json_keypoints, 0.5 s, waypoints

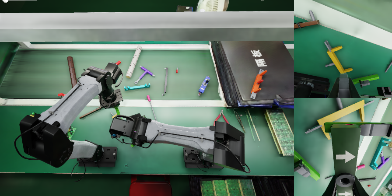R 148 71 110, 41 13 -90, 85 31 43, 26. L 227 176 129, -10 -3 -99, 33 -94 0, 14. Camera 3 5 773, 38 2 -92, 1 -100 -2
{"right": {"points": [98.2, 55.5, 218.1, 128.4, 63.6, 100.0, 167.1, 77.8, 119.7]}, "left": {"points": [238.9, 180.3, 248.7, 233.0, 160.3, 129.3, 221.7, 192.3, 129.3]}}

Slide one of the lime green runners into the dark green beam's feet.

{"right": {"points": [98.2, 55.5, 218.2, 139.3, 67.6, 105.7, 156.2, 73.8, 114.3]}, "left": {"points": [239.8, 179.2, 249.6, 232.5, 163.1, 130.5, 225.7, 182.0, 130.1]}}
